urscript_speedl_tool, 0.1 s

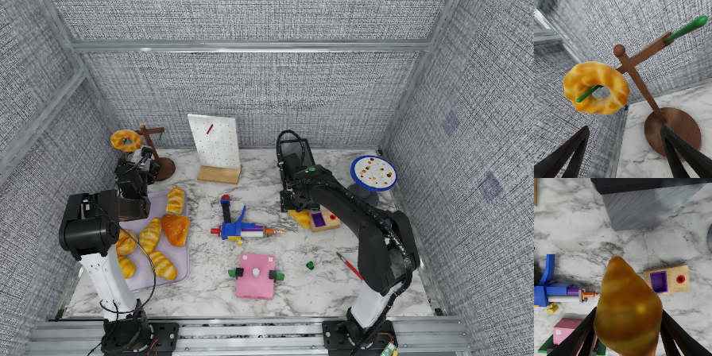R 102 745 483, 3 94 33, 100 -4 4, 72. L -471 721 669, -31 7 95, 79 57 22, 88. Camera 878, 0 78 63, 100 0 0

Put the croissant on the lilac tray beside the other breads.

speedl(in_tool([-0.045, -0.096, 0.013, 0.07, -0.01, -0.13]), a=5) # right
rq_move(171) # right
speedl(in_tool([-0.029, 0.005, -0.072, -0.08, -0.28, -0.14]), a=5) # left
rq_move(0) # left
